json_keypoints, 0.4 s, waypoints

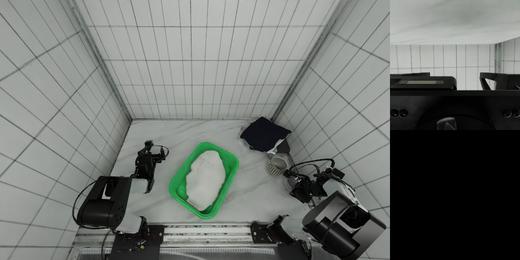R 180 -464 43, 27 4 -96, -64 75 -15, 55. L 399 301 112, 97 9 -23, -8 100 2, 92. Camera -52 58 800, 65 0 -76, 0 -100 0
{"right": {"points": [147.1, -468.0, 158.0, 203.5, -491.7, 48.2, 155.8, -435.4, 36.9]}, "left": {"points": [282.7, 290.5, 139.8, 394.3, 356.7, 113.0, 403.6, 244.9, 110.7]}}

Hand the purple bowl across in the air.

{"right": {"points": [148.3, -462.3, 151.2, 193.3, -468.4, 38.8, 171.1, -442.0, 33.9]}, "left": {"points": [282.7, 290.5, 139.9, 394.3, 356.7, 113.1, 403.6, 244.9, 110.8]}}
